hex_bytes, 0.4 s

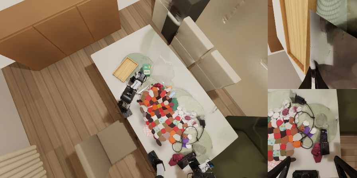R 486 998 -379, 40 89 23, 52 -1 -85, 95. L -34 1263 384, -52 72 47, 63 69 -37, 8. Camera 1313, 0 98 21, 100 0 0

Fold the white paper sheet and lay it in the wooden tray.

80080080080080080000094A5B19339DC77C771FFF
